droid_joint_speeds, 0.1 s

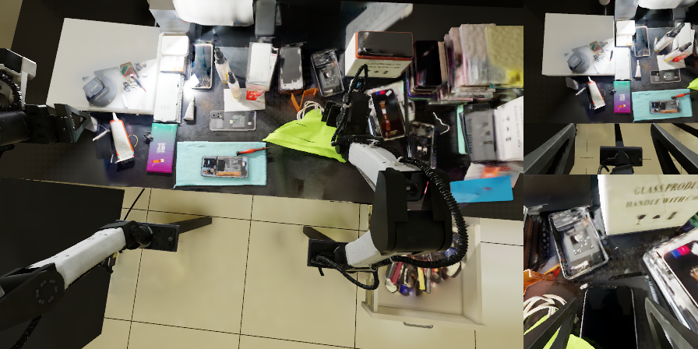R joints 7 111 53 14 11 10, 466 -288 33, 72 -10 -69, -13 -99 1, 85. L joints 13 76 98 -84 6 11, 272 357 324, 49 1 -87, 1 -100 0, 94. Camera 134 -83 759, 13 6 -99, 9 -99 -4

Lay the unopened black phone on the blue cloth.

[0.01, 0.05, -0.02, 0.08, 0.03, 0.02, 0.10, 0.00, 0.00, 0.00, 0.00, 0.00, 0.00, 0.00]
